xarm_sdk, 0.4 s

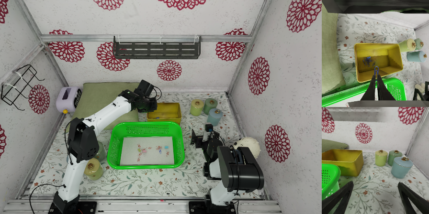R 352 -299 116, 98 8 -17, 8 -100 0, 93. L 469 -38 168, 50 -34 -80, -9 -93 35, 6. Camera -143 -77 861, 67 0 -75, 0 -100 1
right.set_servo_cartesian([351.9, -298.9, 116.0, 179.7, -80.1, 4.7])
right.set_gripper_position(850)
left.set_servo_cartesian([469.0, -37.9, 168.1, 156.5, -29.7, 6.6])
left.set_gripper_position(57)

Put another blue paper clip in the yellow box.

right.set_servo_cartesian([351.9, -298.8, 116.1, 179.8, -80.1, 4.6])
left.set_servo_cartesian([499.2, -56.0, 137.6, 150.2, -30.2, 13.0])
left.set_gripper_position(176)
